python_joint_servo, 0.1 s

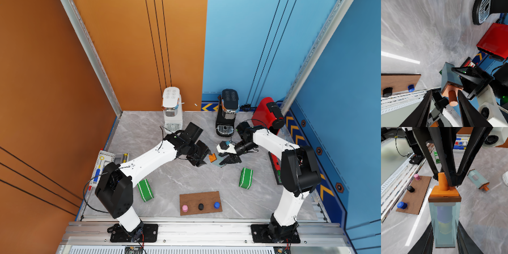R joints 15 108 79 -60 -54 -88, 295 -84 128, -21 78 -59, 97 24 -2, 36. L joints -41 94 78 -40 21 -85, 280 -16 173, 15 -61 -78, 56 -60 57, 47. Camera -123 59 877, 64 1 -76, 1 -100 0
right.servo_j([0.266, 1.878, 1.370, -1.043, -0.948, -1.530])
right.gripper.move(0.036)
left.servo_j([-0.714, 1.649, 1.368, -0.693, 0.368, -1.488])
left.gripper.move(0.047)

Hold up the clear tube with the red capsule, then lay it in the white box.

right.servo_j([0.189, 1.784, 1.362, -1.113, -0.854, -1.475])
right.gripper.move(0.000)
left.servo_j([-0.652, 1.647, 1.449, -0.833, 0.408, -1.296])
